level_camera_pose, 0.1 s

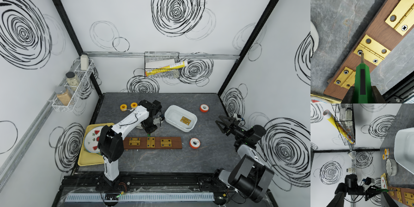R 401 649 421, -71 0 71, -1 100 -1, 49. L -27 752 393, -1 100 -4, 58 -2 -81, 21. Camera 900, 2 77 64, 100 -2 0
R600662355429500571499600499049 L493688348499600496558498419021

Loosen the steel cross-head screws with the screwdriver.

L492686348498600499504499400000
